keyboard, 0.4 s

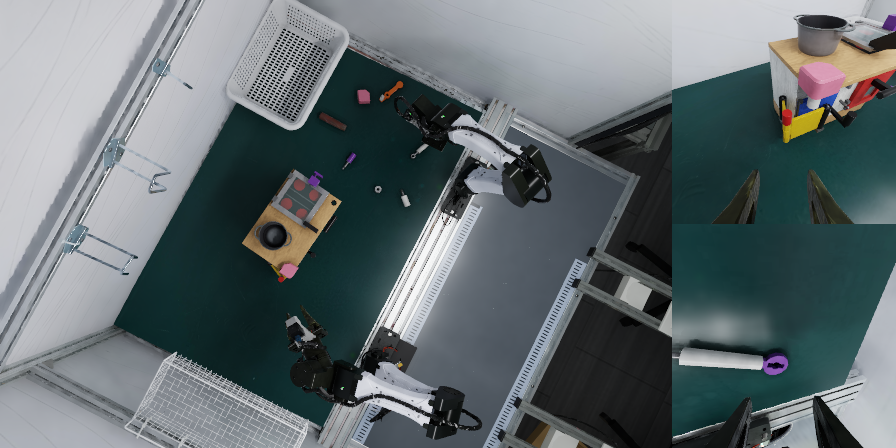R 323 1315 342, 23 96 18, 45 -27 85, 50. L -107 1194 -193, -46 43 78, 87 1 50, 40. Camera 1378, 0 100 4, 100 0 0

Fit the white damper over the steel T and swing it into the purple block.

R> d3 r1 w4 k8 q21 l4
